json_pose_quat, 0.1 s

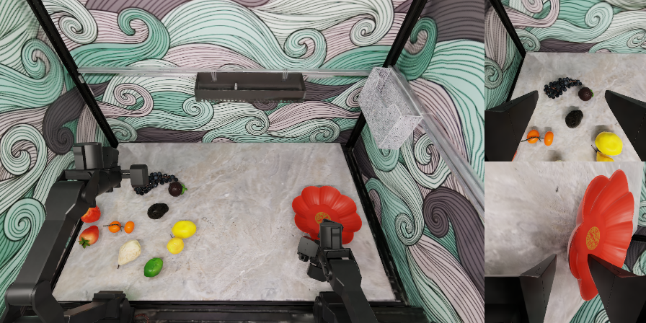R 212 -328 60, 62 -14 -77, 72 -30 63, 39. L 350 299 289, 77 -1 -64, 0 -100 1, 86. Camera -128 -56 894, 65 0 -76, -1 -100 0
{"right": {"position": [0.212, -0.328, 0.060], "rotation": [0.250, 0.774, 0.537, 0.226], "gripper": 0.039}, "left": {"position": [0.350, 0.299, 0.289], "rotation": [0.006, 0.905, 0.003, 0.424], "gripper": 0.086}}

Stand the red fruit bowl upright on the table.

{"right": {"position": [0.219, -0.329, 0.050], "rotation": [0.251, 0.772, 0.537, 0.229], "gripper": 0.040}}
